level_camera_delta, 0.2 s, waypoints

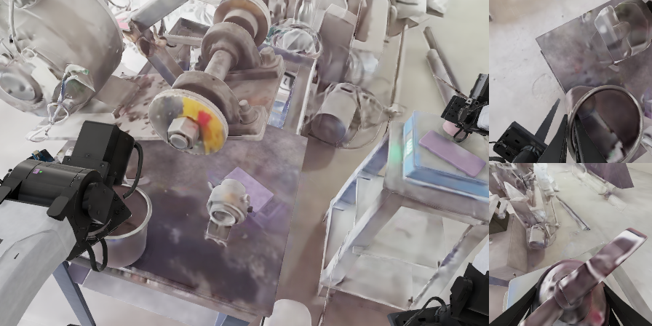R 682 598 752, 51 51 70, 81 -2 -58, 73. L -209 507 292, -32 87 38, 69 -6 72, 11. Camera 666, 6 75 66, 100 -8 0

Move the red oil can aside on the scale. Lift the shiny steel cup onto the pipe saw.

R501489505503500499483 L499490522510500497489
